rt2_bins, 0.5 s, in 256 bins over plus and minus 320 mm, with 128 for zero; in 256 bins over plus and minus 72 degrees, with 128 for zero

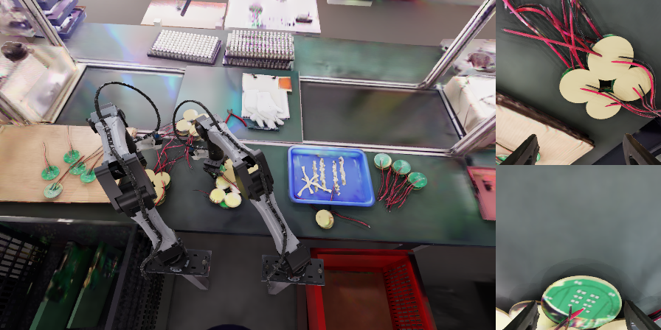R 357 103 19, -14 -3 -99, 96 -26 -13, 76. L 295 377 130, -1 -1 -100, -80 -60 1, 75. Camera -160 -32 964, 50 2 -87, 7 -100 2

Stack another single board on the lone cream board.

0 128 128 134 129 126 126 135 128 128 128 128 128 128 48
